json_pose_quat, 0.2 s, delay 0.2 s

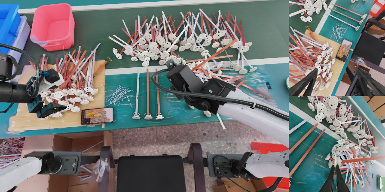R 341 -146 165, 69 -3 -72, 43 -79 44, 3. L 239 321 218, 25 -46 -85, -86 -50 1, 91. Camera 49 3 708, 37 1 -93, 2 -100 0
{"right": {"position": [0.341, -0.146, 0.165], "rotation": [0.134, 0.878, 0.299, 0.349], "gripper": 0.003}, "left": {"position": [0.239, 0.321, 0.218], "rotation": [0.141, 0.835, -0.479, 0.231], "gripper": 0.091}}

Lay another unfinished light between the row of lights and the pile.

{"right": {"position": [0.294, -0.131, 0.163], "rotation": [0.071, 0.809, 0.489, 0.318], "gripper": 0.000}, "left": {"rotation": [0.140, 0.835, -0.478, 0.232], "gripper": 0.092}}
